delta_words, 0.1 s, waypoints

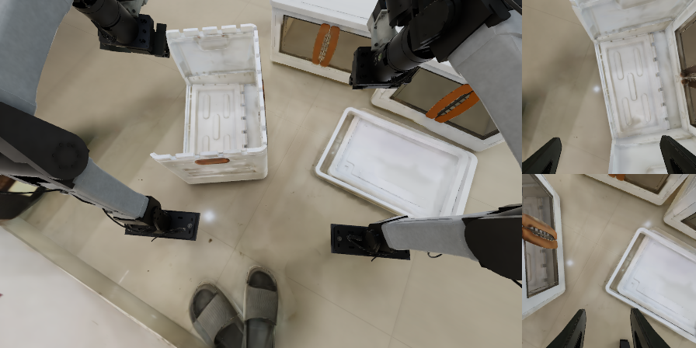R 216 382 341, 0 90 44, 100 0 1, 42. L -289 381 442, -4 92 40, 99 9 -10, 92. Camera 821, -3 95 30, 100 3 0

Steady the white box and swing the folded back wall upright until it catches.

R left 48 down 25 away 6 tipaway 3 cw 4 tipright 1 close 1 L right 23 down 11 away 38 tipaway 2 ccw 1
